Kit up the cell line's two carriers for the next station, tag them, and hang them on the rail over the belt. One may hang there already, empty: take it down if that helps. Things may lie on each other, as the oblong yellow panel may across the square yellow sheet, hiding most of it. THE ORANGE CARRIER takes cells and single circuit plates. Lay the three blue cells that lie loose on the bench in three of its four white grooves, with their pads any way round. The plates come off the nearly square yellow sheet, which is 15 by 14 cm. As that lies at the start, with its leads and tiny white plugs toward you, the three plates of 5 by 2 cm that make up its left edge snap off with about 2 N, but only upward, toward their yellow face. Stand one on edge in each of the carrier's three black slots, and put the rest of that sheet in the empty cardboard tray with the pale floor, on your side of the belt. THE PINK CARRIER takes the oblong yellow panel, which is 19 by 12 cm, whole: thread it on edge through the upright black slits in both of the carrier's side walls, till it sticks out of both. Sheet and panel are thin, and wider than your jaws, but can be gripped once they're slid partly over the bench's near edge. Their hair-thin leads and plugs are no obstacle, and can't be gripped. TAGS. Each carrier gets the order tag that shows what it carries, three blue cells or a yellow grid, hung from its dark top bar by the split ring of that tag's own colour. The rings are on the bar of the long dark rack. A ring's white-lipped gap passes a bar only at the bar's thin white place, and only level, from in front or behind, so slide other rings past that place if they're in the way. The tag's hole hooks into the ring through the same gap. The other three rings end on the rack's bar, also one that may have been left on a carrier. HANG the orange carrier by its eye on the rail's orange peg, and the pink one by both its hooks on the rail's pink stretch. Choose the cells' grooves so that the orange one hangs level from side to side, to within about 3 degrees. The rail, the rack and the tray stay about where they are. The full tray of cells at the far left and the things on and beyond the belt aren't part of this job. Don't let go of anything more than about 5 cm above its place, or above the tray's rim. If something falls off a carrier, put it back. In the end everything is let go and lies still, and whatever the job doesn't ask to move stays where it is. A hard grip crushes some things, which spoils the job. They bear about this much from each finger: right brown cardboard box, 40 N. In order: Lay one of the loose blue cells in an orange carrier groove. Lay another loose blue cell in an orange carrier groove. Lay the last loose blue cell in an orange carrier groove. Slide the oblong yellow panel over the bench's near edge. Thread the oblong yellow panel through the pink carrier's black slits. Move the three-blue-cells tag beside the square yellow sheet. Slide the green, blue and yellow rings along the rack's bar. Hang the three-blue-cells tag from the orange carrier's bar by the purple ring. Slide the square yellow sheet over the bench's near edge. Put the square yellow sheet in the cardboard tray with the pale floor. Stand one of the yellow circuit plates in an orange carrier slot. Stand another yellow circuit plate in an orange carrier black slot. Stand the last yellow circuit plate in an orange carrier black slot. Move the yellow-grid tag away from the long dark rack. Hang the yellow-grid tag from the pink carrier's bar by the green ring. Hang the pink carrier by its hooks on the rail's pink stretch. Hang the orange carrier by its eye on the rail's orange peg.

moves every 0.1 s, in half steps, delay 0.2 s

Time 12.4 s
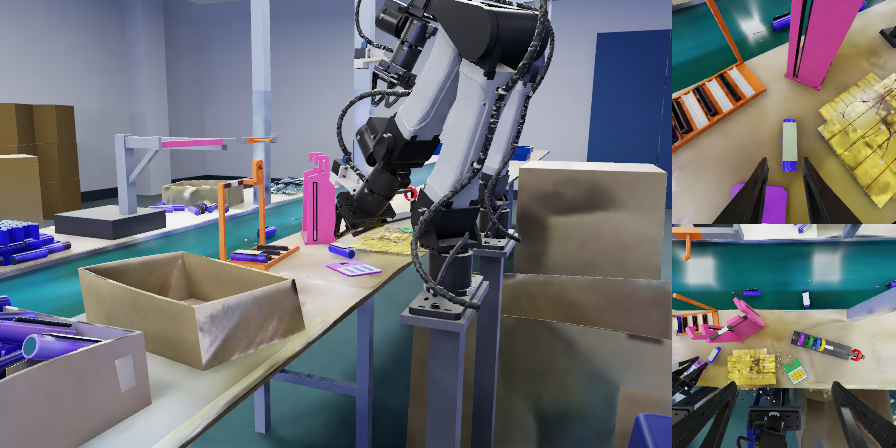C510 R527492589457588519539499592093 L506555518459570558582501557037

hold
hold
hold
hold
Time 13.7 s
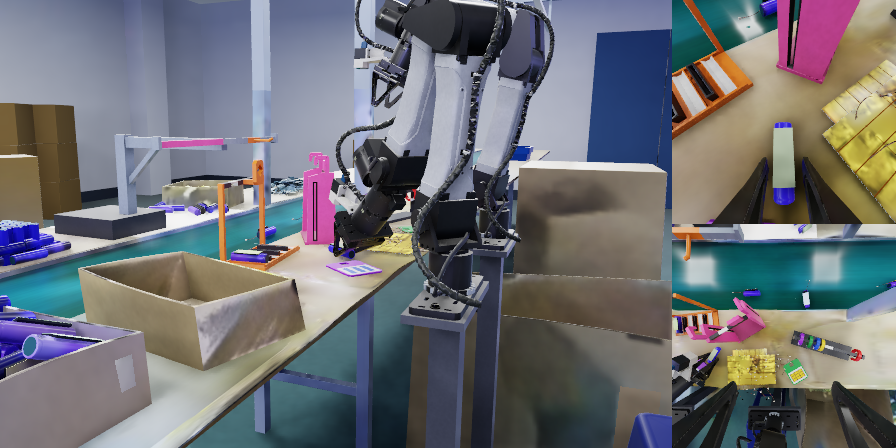C510 R527492589457588519539499592093 L506564522460570560584501555037

L502504496
L502506496
L500504496
L500502496500500500492
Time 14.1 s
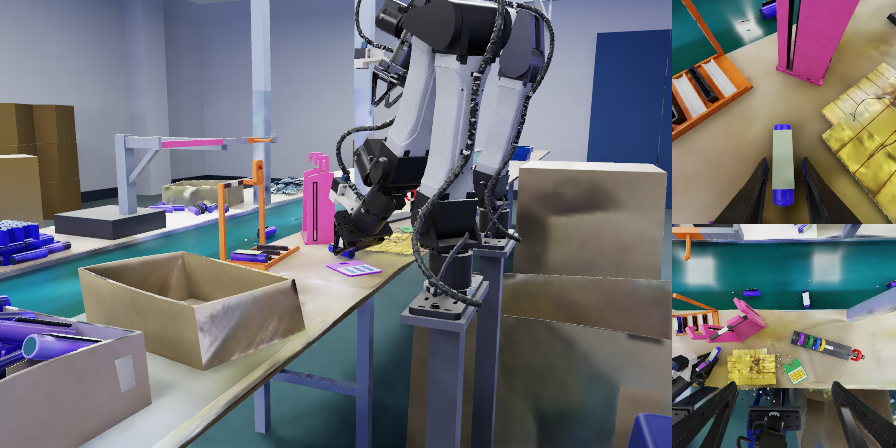C510 R527492589457588519539499592093 L506564522460570560584501555037

L500500498500500500492
L500500500500500500484
L500498502500500500484
L498498502500500500485
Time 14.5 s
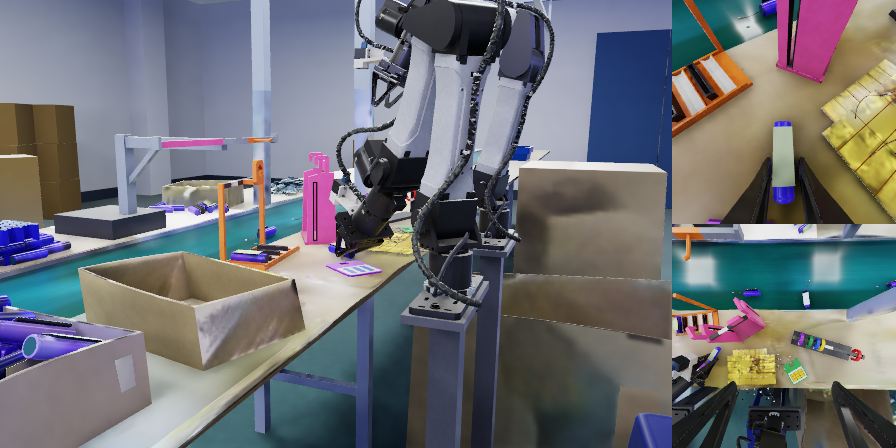C510 R527492589457588519539499592093 L506565522461570560584501555025

L498498502500500500488
L498498502500500500492
L500498502500500500492
L500498502500500502492
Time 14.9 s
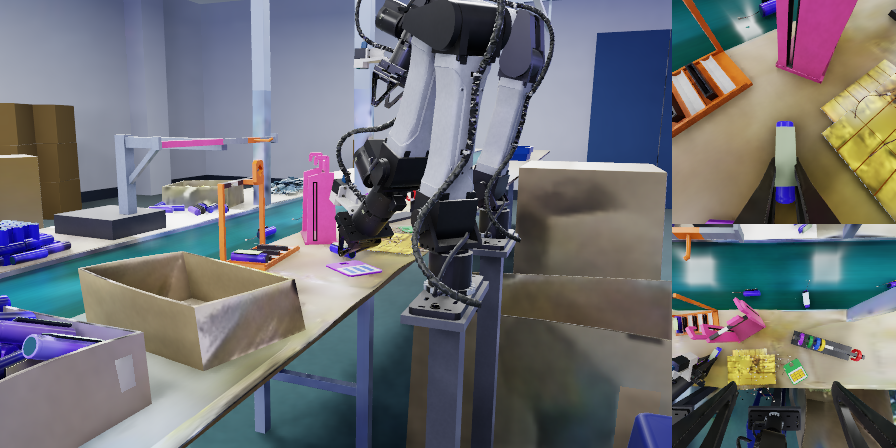C510 R527492589457588519539499592093 L506564522461570560584500555018

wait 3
L485478487498484500490
L474458474496470498490
L448446478498444498490
L429444490502426500490
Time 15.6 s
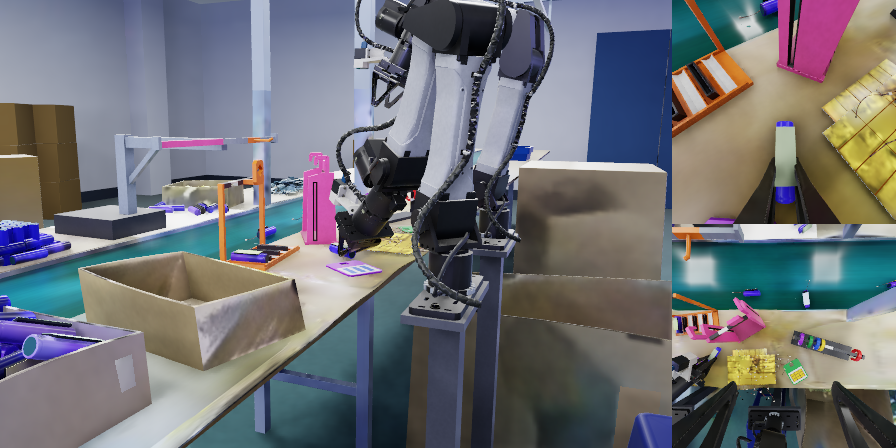C510 R527492589457588519539499592093 L505563521459571557582501558018

L418472501498416498490
L414496502494412499490
L415500515496422500490
L416490529500436504490
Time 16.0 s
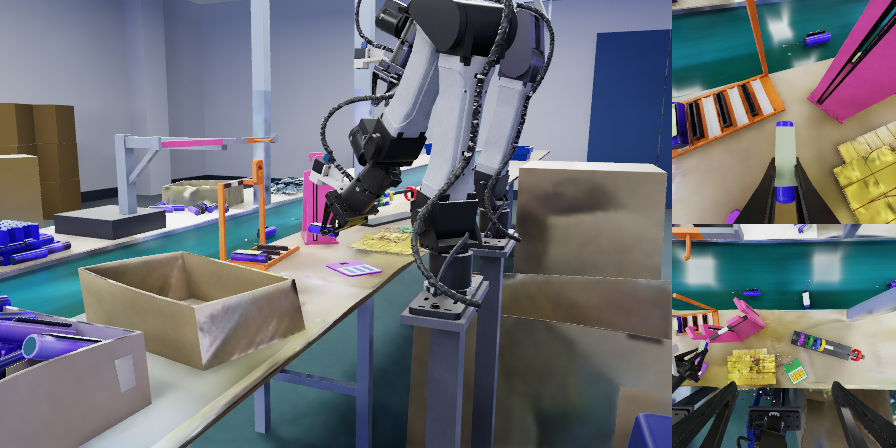C510 R527492589457588519539499592093 L494555525442570541558500582018

L420490529505454506490
L422498521503466506490
L430514498498474502490
L435520488494478501490
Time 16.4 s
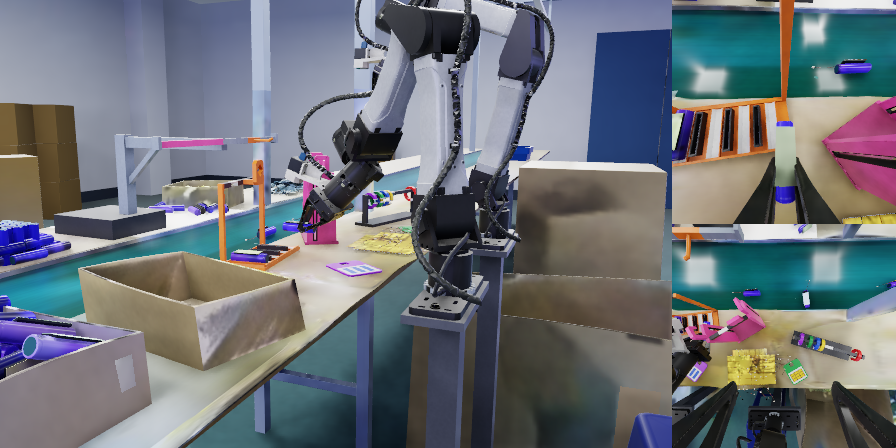C510 R527492589457588519539499592093 L482555533433569528538499593018

L457512488496486502490
L475502492498490504490
L488496495500494504490
L490494497500494504490
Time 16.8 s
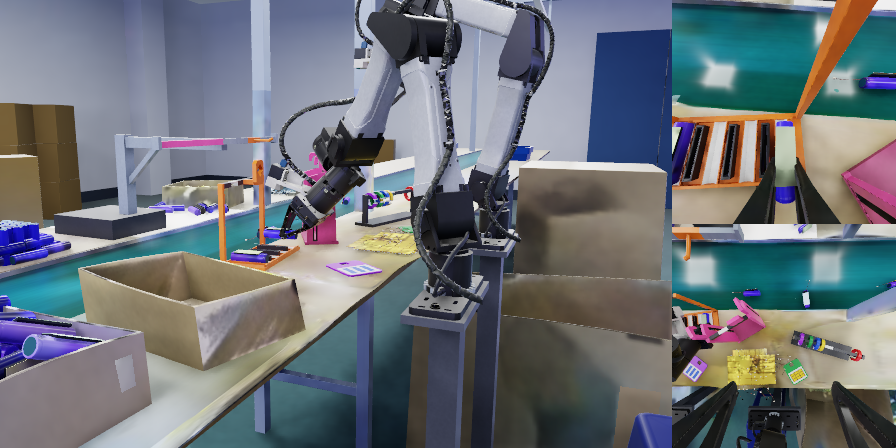C510 R527492589457588519539499592093 L475558532432570521531501595018

L490494497500494504490
L490494497500494504490
L490494497500494504490
L492496497
L494498499
L496500498
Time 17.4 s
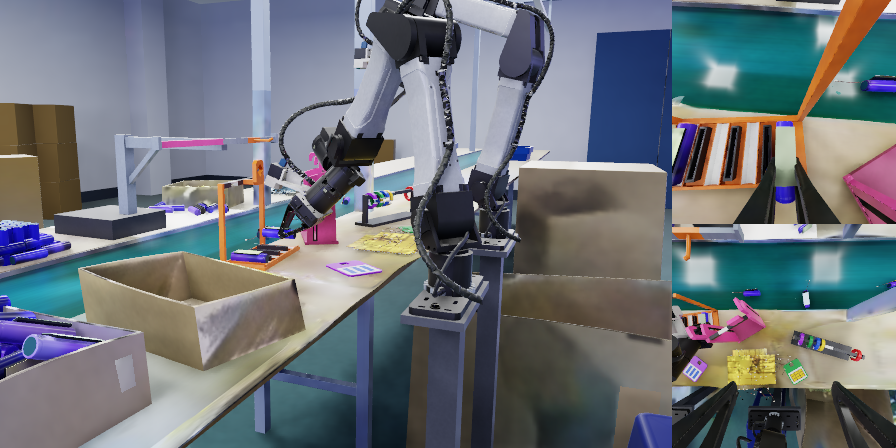C510 R527492589457588519539499592093 L474558532431569520530502596018

hold
hold
hold
hold
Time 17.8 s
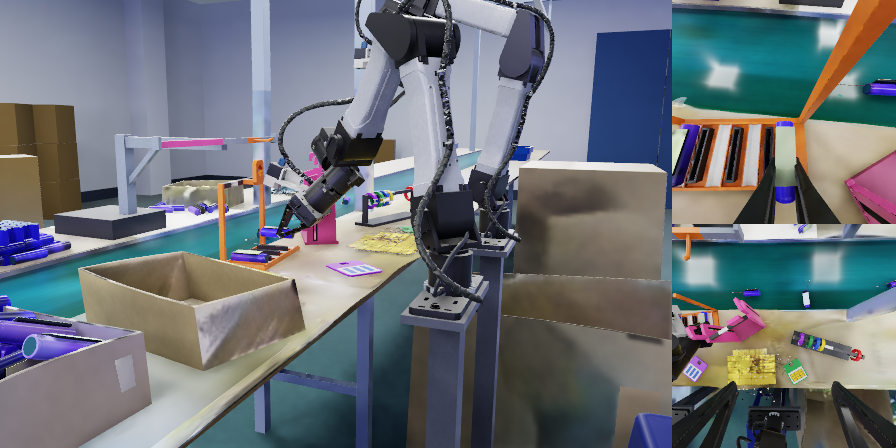C510 R527492589457588519539499592093 L474557532430569519528502596018

L492506505
L485510509504500502490
L489520507502500502490
L496526502500500500490
L502518502
L504510500
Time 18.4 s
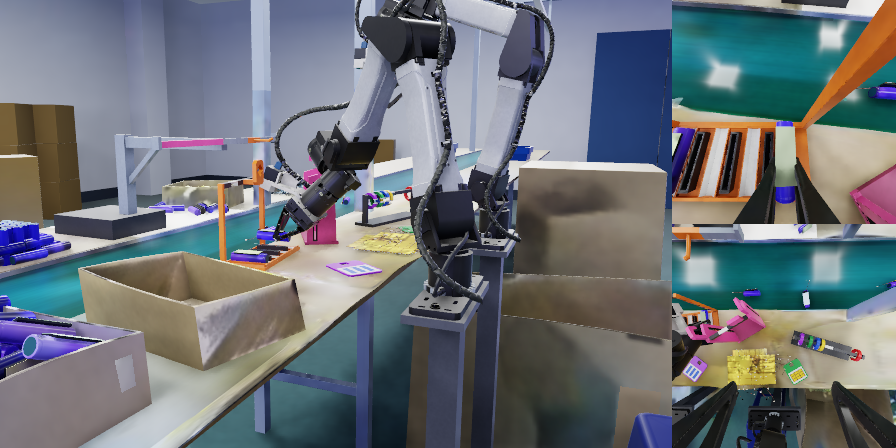C510 R527492589457588519539499592093 L472560532430569519527501596018

L504504498
L504504498
L504504498
L506506497
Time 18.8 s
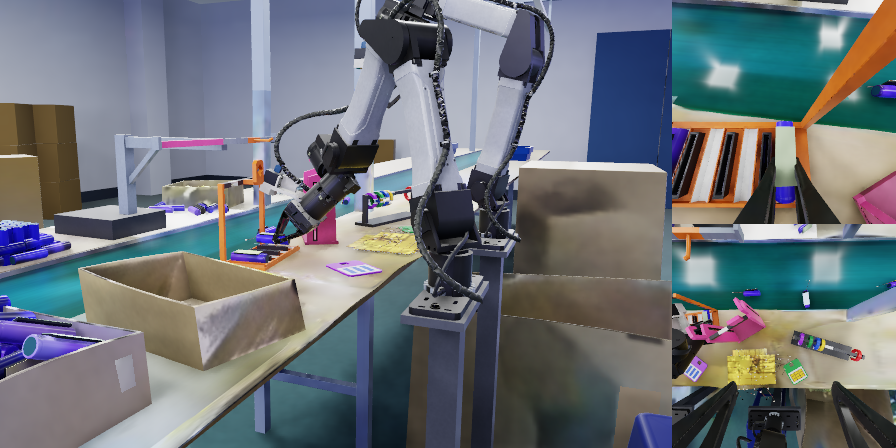C510 R527492589457588519539499592093 L472561533430569519527501596018

L506506495
L506506495
L506506495498502498514
L506506495498502498508
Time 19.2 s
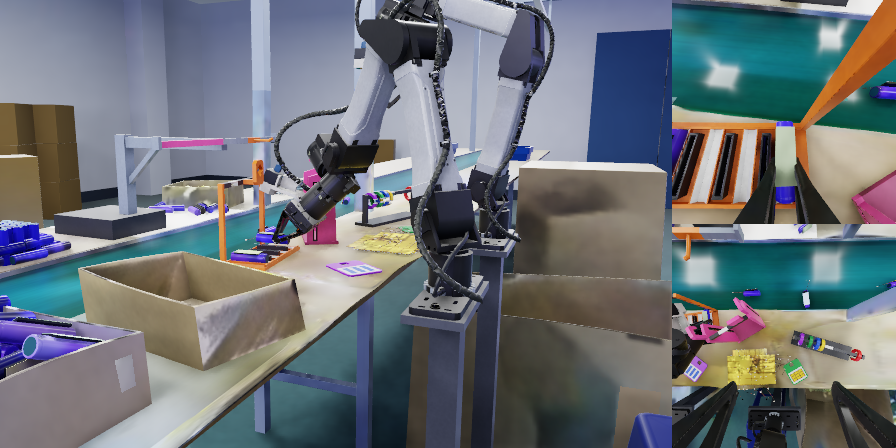C510 R527492589457588519539499592093 L471561533430568519527501596018

L504502500498502498505
L504504498
L504502498
L504502498
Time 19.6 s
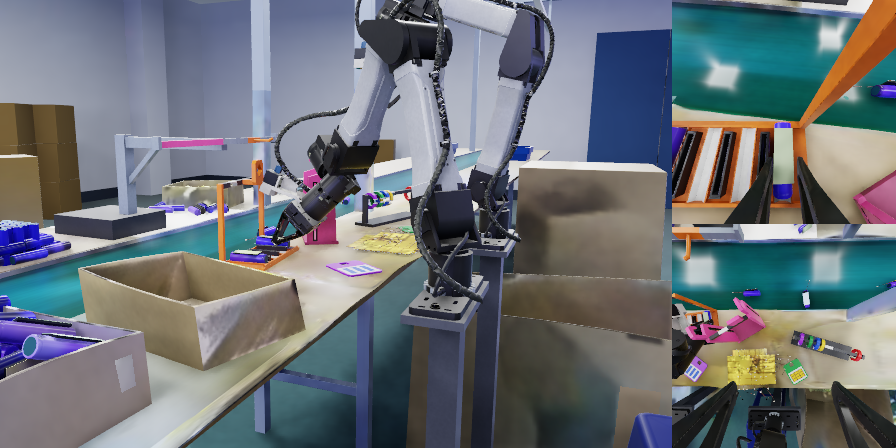C510 R527492589457588519539499592093 L472561533430568519527501596026

L504502498
L504502498
L504502498
L504502498
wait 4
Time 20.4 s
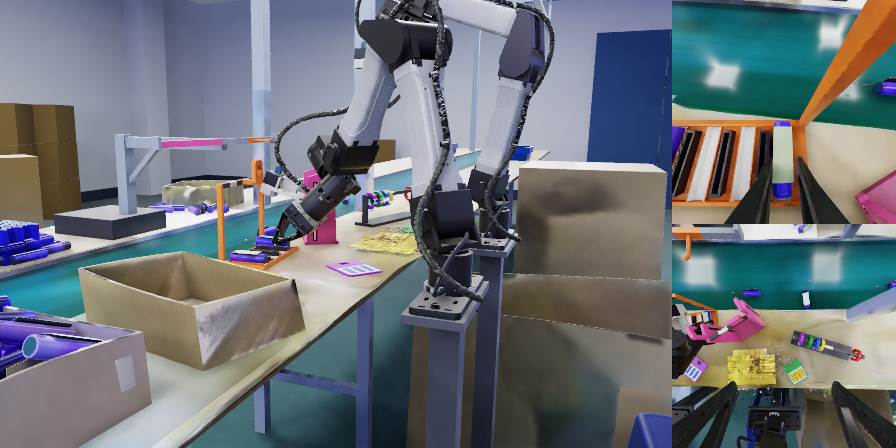C510 R527492589457588519539499592093 L472562532430569519528502596026

hold
L498496502
L498496502
L502488496500498500500
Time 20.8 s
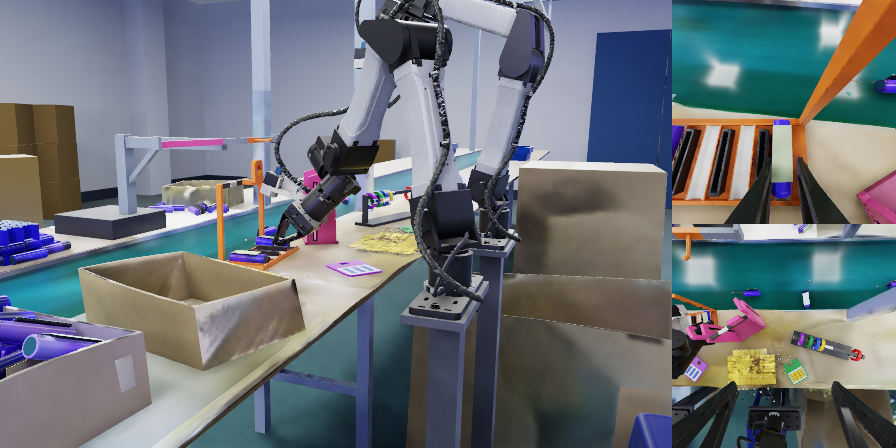C510 R527492589457588519539499592093 L472562532431570519528502596026

L505480490498496498500
L513468487498496500500
L519458488502494502500
L532448497507502507500
L542444502511510513500
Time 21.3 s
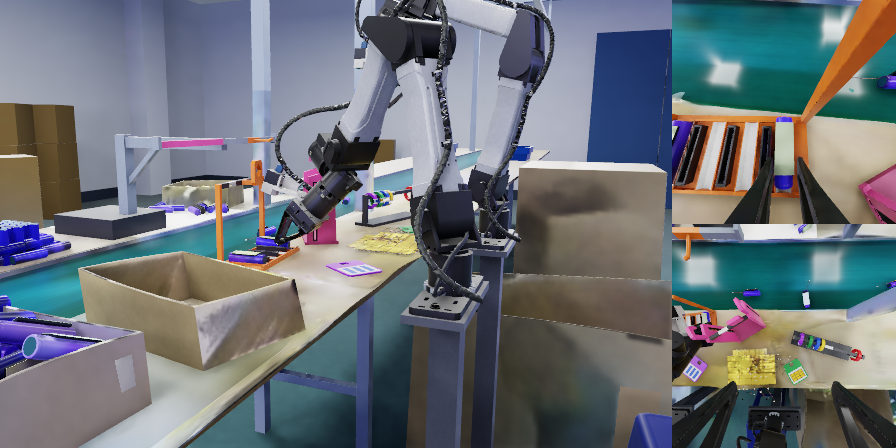C510 R527492589457588519539499592093 L474559530432571517528504596026

L522450472509512515500
L493454442510514519500
L458450409514512525500
L438444393519514528500
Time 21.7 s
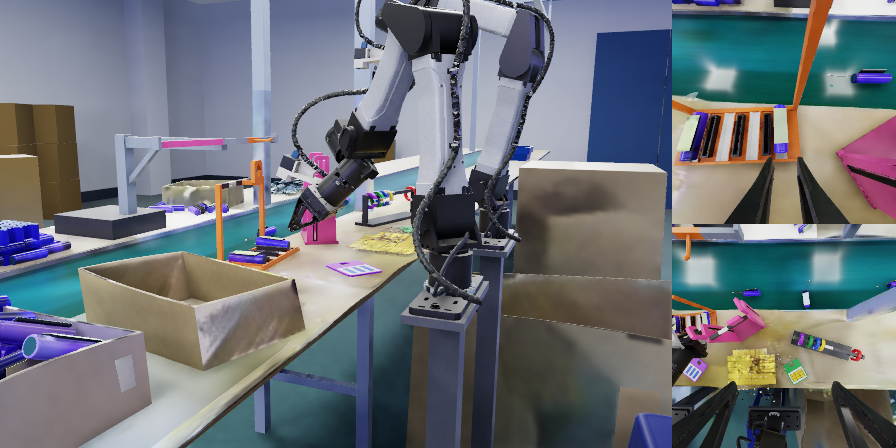C510 R527492589457588519539499592093 L480553525430568523534503594026

L428436394525516538500
L423430402528522546500
L424448394522520548500
L426462384516518549500
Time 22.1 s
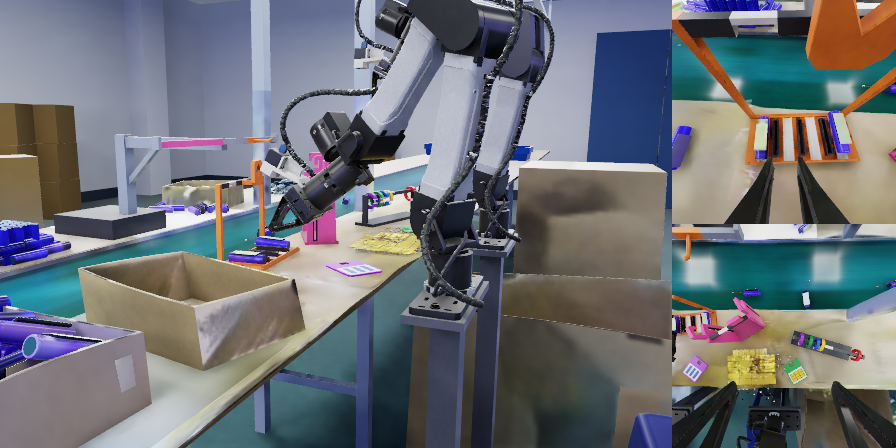C510 R527492589457588519539499592093 L471549500423558526532500595026

L438488383509510539505
L446506384505506530505
L460512415504506520510
L468508437503504516507
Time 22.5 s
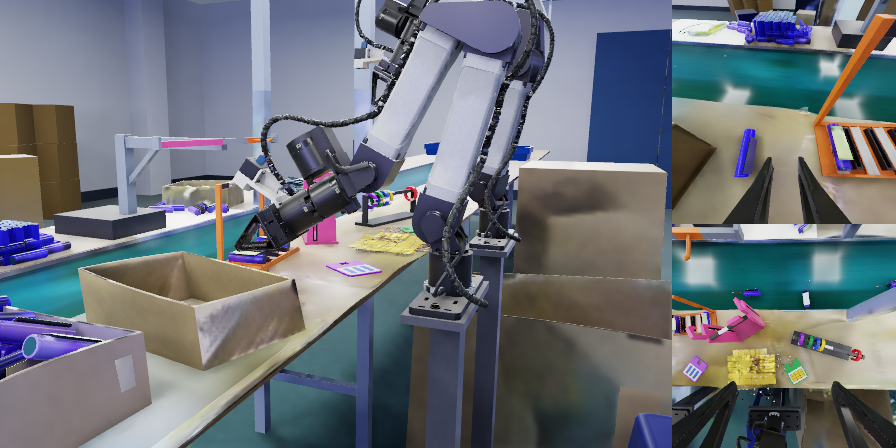C510 R527492589457588519539499592093 L461554473416551521525500597030

L476486480504508520500
L482474504504510520500
L485468511502510518500
L487472509501508516500
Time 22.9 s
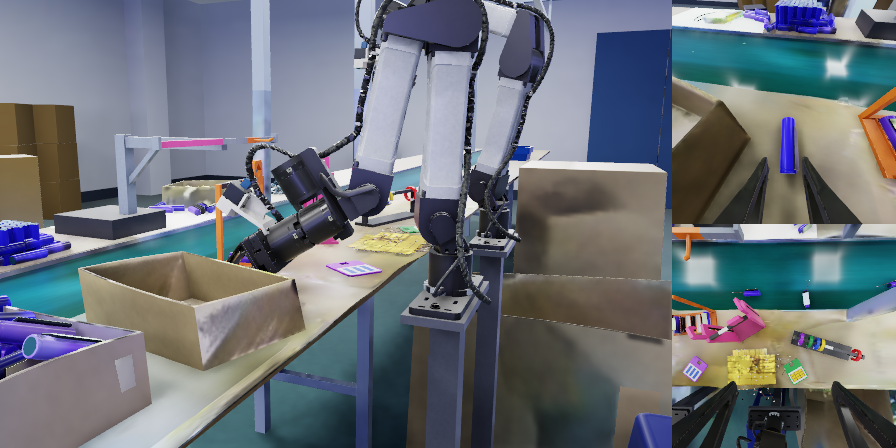C510 R527492589457588519539499592093 L459559464416550520523500597037

L489476507503506514500
L488476505503504514500
L490482503503502510500
L494488503501502506500
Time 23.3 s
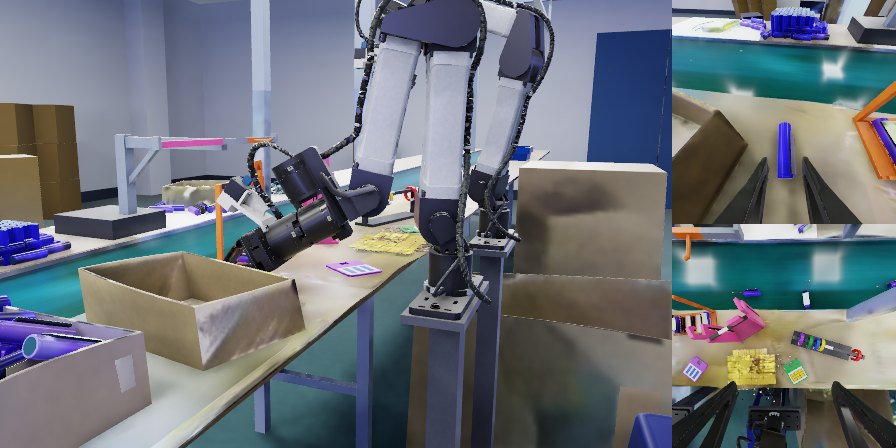C510 R527492589457588519539499592093 L458556465415547523526500597037

L498496500
hold
hold
hold
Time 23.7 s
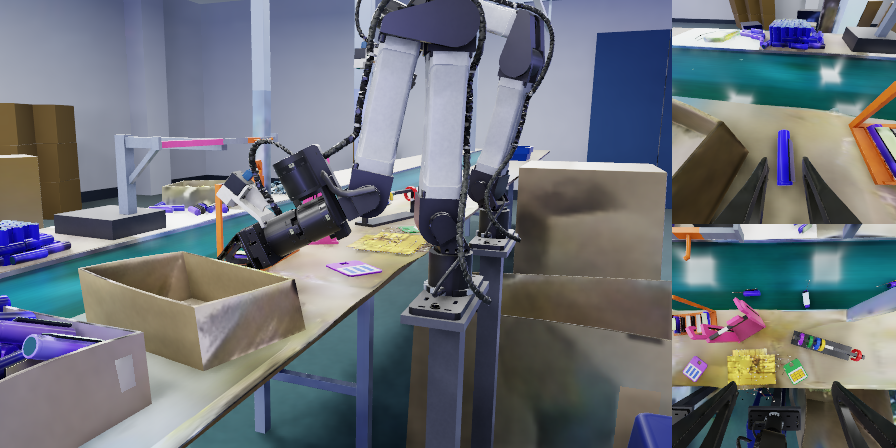C510 R527492589457588519539499592093 L457555465413544524527501596037

hold
L488498501501498508500
L474496502501496516500
L474514504501496512500
L478520504501496508500
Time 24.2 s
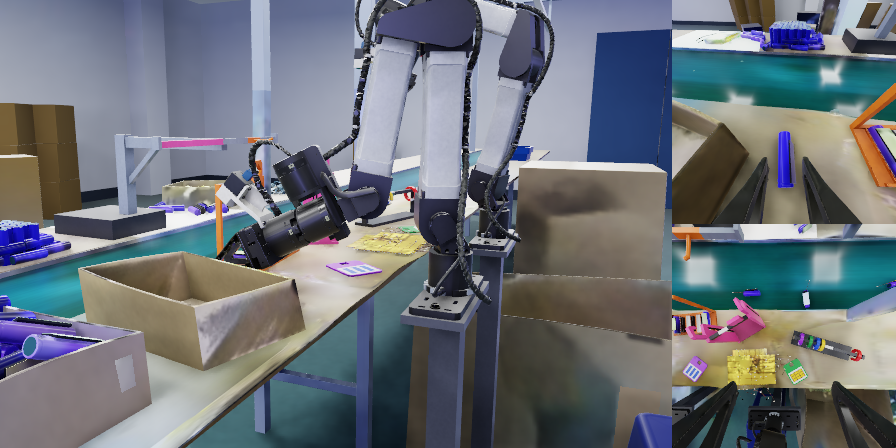C510 R527492589457588519539499592093 L457557465413543524527501596037

L484522503500498504500
L490524503502498500500
L490510501
L490500501
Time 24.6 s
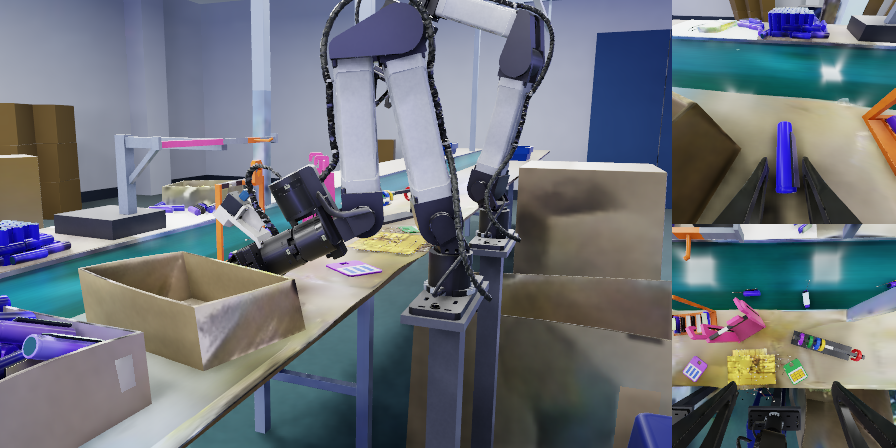C510 R527492589457588519539499592093 L456564465414546523527501596037

L494500501
L494500501
L494500501
L494500501
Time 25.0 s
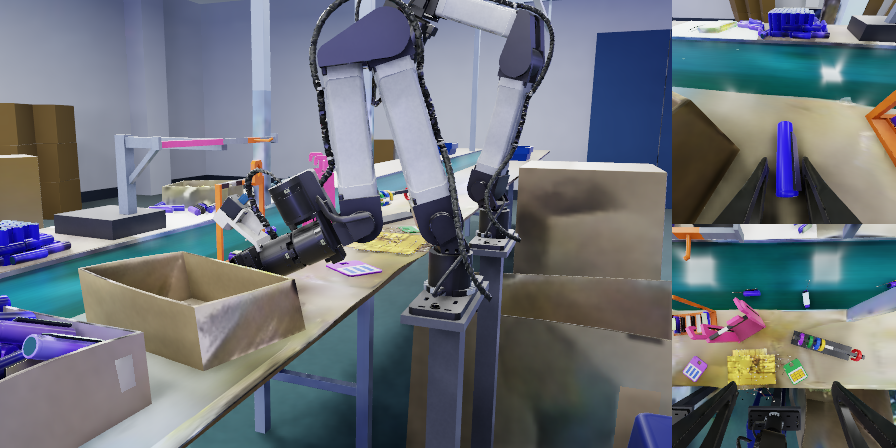C510 R527492589457588519539499592093 L456564465414544523527501596037

L494500501
L496502500
L498504502500498500492
L500504500500498500492
L500500502500500500484
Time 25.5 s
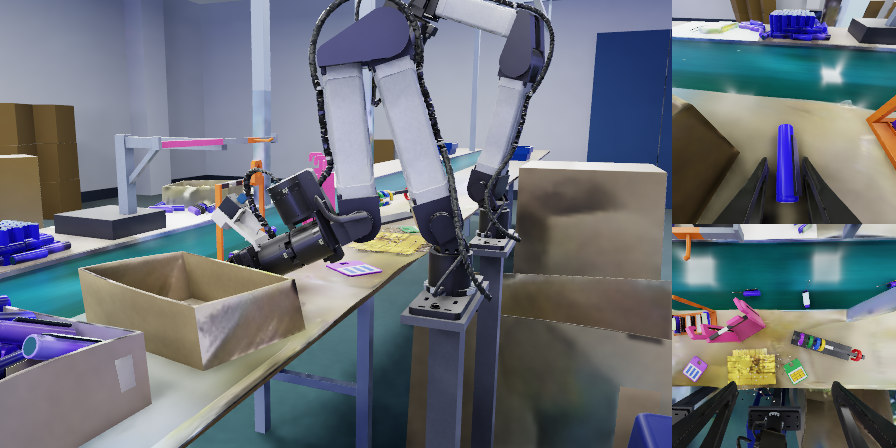C510 R527492589457588519539499592093 L455564465413544523525501597034

L502500500500500500484
L502502500500500498485
L502500500500500500486
L502502500500500500492
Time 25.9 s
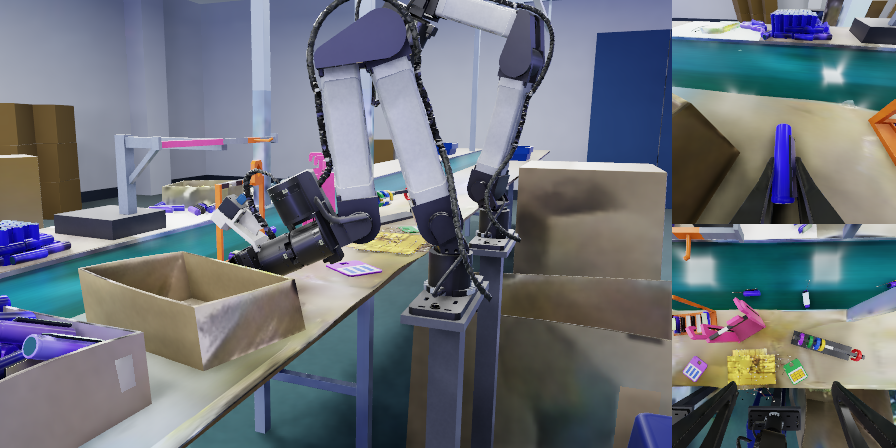C510 R527492589457588519539499592093 L455564465413544522525501597022

L502502500500500498492
L502500500500500498492
hold
hold
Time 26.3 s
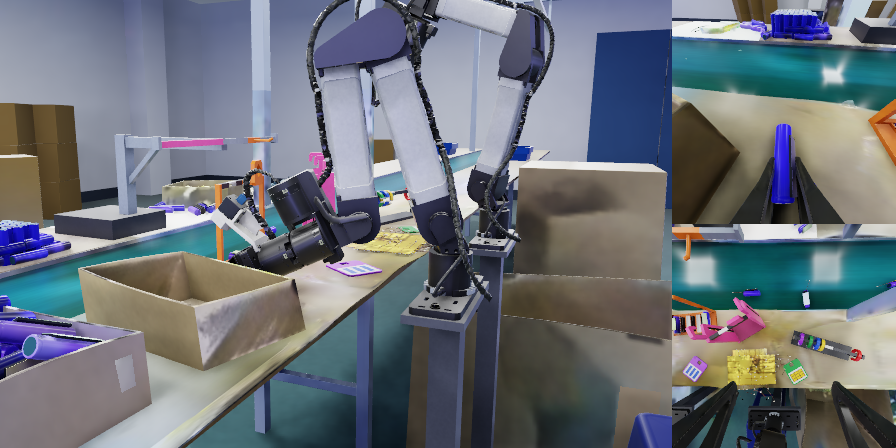C510 R527492589457588519539499592093 L455564465413544522525501597022

hold
hold
hold
hold
hold
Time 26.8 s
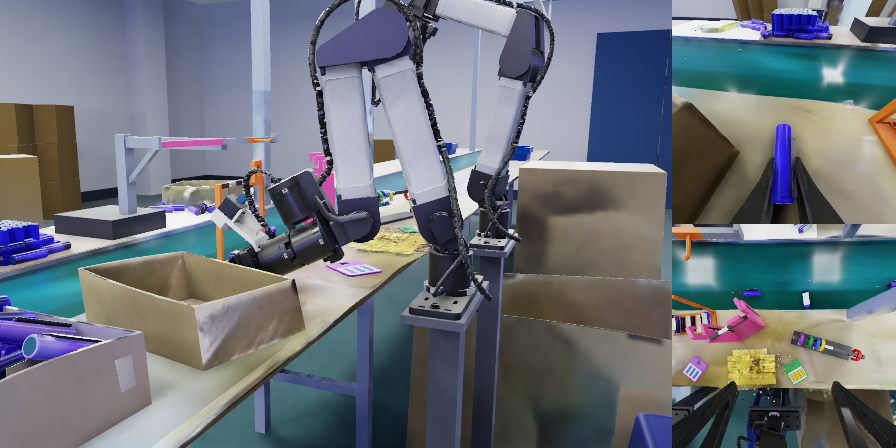C510 R527492589457588519539499592093 L455564465413544522525501597022

L511504489499492488490
L522506480498484476490
L525478492496476482490
L525454508495472492490
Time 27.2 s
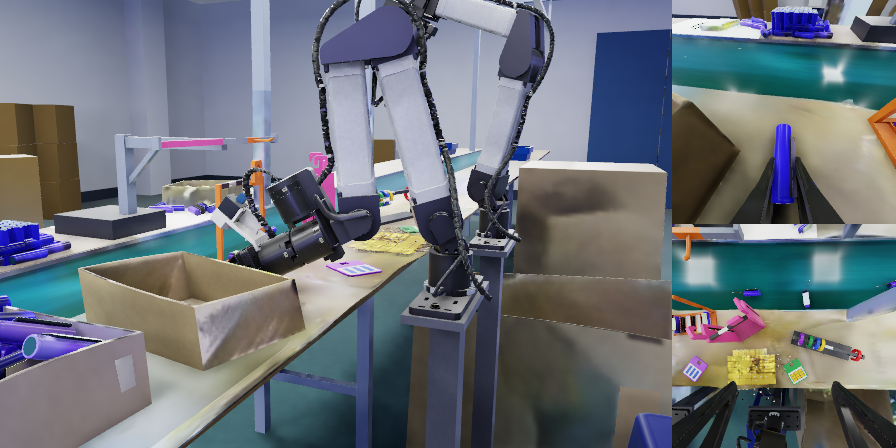C510 R527492589457588519539499592093 L456563464414548520523500597022

L533444557498478502490
L542444589501480506490
L552460616505486508490
L551466622507486509490
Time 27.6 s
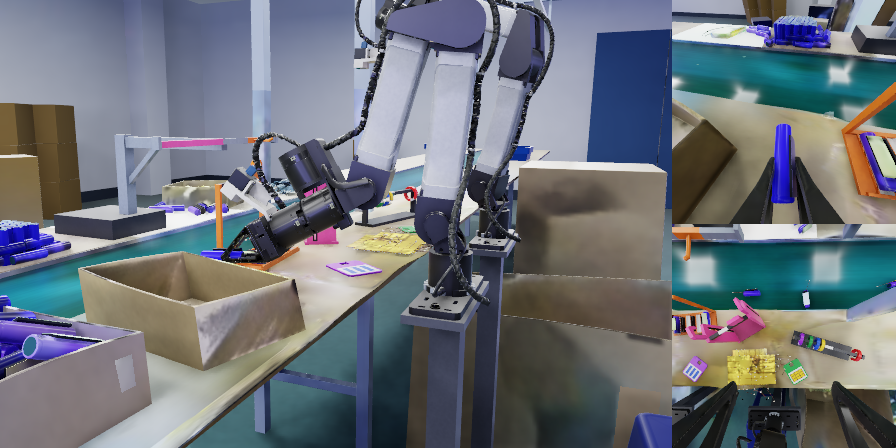C510 R527492589457588519539499592093 L461552477413546518520501598022

L545482625505488508490
L542492631505490508490
L535504623505494508490
L528508616507500507490
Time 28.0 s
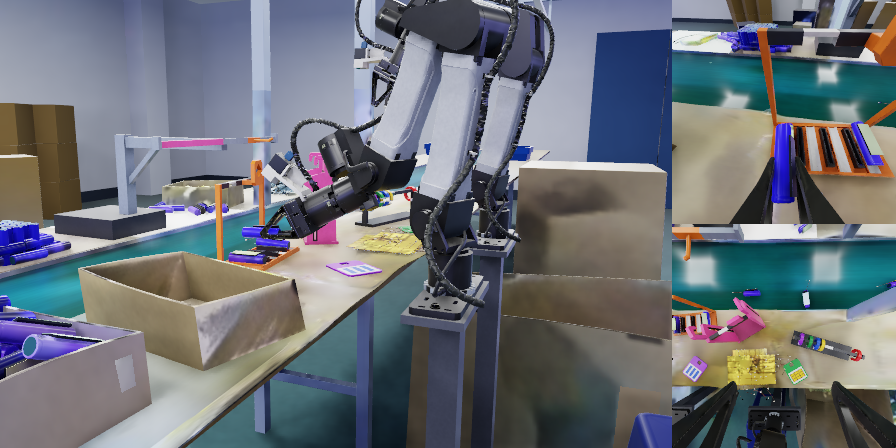C510 R527492589457588519539499592093 L473550504414545525528501596022

L495506583507496507490
L465506559507494507490
L444504531507488509490
L439506515507488507490
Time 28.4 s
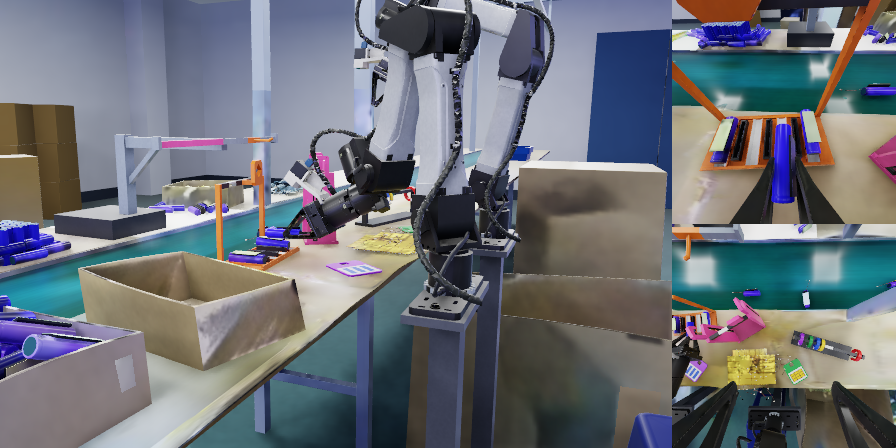C510 R527492589457588519539499592093 L477556520416547527533503594022

L452496506507490507490
L468488507507494507490
L483482512509498509490
L485484511507498507490
